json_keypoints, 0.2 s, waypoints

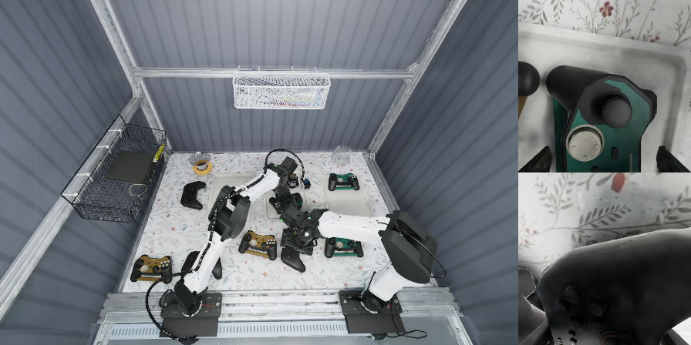R 188 -58 37, 5 17 -98, -26 -95 -18, 74. L 395 -65 52, 8 -37 -93, -98 -19 -1, 81. Camera -118 78 867, 64 -1 -77, -2 -100 0
{"right": {"points": [182.0, -79.0, 155.1, 199.9, -13.5, 45.5, 175.2, -102.7, 28.6]}, "left": {"points": [386.0, -20.7, 163.7, 345.8, -74.3, 52.0, 445.2, -54.7, 52.8]}}

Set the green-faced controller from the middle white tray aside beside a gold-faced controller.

{"right": {"points": [182.6, -79.2, 157.5, 194.8, -33.5, 44.0, 180.7, -84.4, 34.6]}, "left": {"points": [385.5, -18.3, 157.5, 345.1, -70.9, 45.4, 444.4, -50.3, 45.8]}}
